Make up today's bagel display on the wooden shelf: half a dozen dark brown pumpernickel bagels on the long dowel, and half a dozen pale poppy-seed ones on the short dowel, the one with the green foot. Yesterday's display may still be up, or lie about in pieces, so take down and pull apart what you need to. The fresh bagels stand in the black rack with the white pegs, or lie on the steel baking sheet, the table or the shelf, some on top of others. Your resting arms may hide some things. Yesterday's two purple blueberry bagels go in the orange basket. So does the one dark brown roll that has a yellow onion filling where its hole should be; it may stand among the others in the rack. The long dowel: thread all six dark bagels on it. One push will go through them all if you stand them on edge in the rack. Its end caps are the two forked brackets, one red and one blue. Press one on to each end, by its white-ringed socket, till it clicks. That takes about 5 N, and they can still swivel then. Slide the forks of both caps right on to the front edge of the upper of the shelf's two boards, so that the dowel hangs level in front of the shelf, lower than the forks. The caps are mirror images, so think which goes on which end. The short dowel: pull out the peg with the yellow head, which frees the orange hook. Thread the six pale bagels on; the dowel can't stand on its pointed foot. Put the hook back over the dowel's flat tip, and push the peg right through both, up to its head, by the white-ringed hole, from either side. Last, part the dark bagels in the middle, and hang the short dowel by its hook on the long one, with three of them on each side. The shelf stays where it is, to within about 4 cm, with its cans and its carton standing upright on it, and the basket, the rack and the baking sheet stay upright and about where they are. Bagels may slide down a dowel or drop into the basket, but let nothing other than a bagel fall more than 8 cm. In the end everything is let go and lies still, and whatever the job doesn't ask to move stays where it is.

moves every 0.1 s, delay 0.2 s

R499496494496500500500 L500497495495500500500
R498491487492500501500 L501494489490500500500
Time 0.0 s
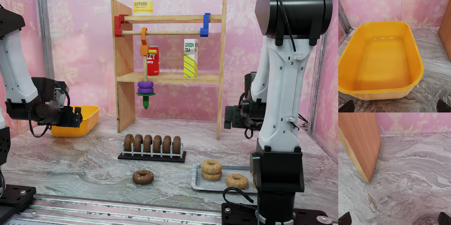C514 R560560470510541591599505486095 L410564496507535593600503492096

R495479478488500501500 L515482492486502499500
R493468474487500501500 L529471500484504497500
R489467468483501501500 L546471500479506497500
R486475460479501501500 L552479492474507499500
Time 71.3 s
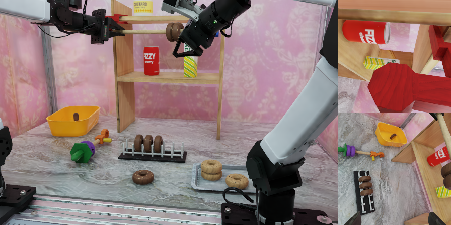C514 R505504437440551561533446577073 L462490495574517566509402515013

R490579522479485495500
R493579516477484498500
R495573511478484504500
R495574510477485507500
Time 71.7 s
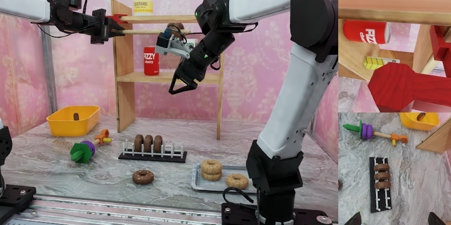C514 R502532447440570539521466592073 L462490495574517566510402515013

R493570513479490509500
R491564516481495510500
R490545514487497509500
R491529512492499508500
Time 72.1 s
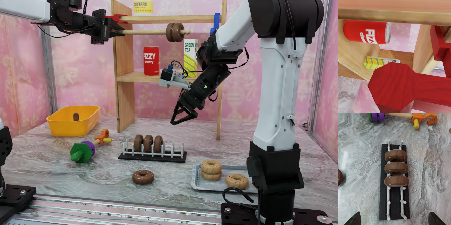C514 R502557453435574516515492599073 L462490495574517566510402515013

R492509508497499507500
R494498504499499506500
R496495500499499504500
R498497497497499503500
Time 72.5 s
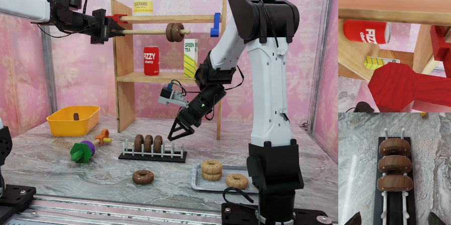C514 R500565457431572512515498599073 L462490495574517566510402515013

R499499496497499502500
R500500495496499502500
R500501495496500501500
R500502495497500501500
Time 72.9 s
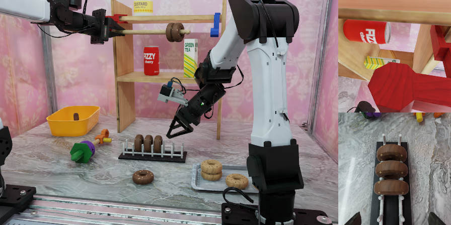C514 R499564458430570512514497599073 L462490495574517566510402515013

R500502496
R500502497
R501502498
R501502498
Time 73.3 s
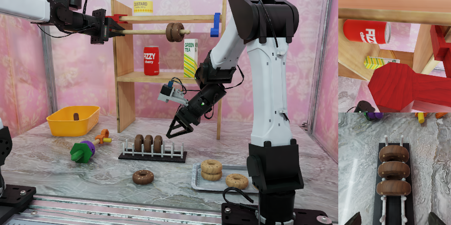C514 R499564457429570511514499599073 L462490495574517566510402515013

R501502498
R501502498
R501502498
R501502498
R501502499
hold
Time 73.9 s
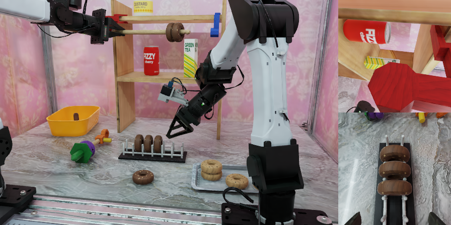C514 R499564456429570510514500599073 L462490495574517566510402515013

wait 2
R491508505501501499496
R482516509501503497500
R476523510501503497500
R474527508501502497500
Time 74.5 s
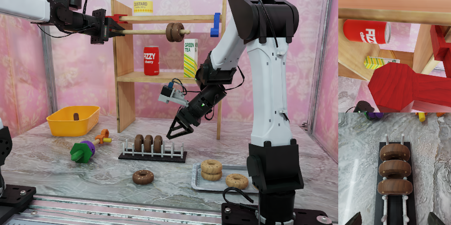C514 R498566457429570511516501599070 L462490495574517566510402515013

R480523507502501498500
R485519507502501498500
R491510507503501498500
R495505506503501498500
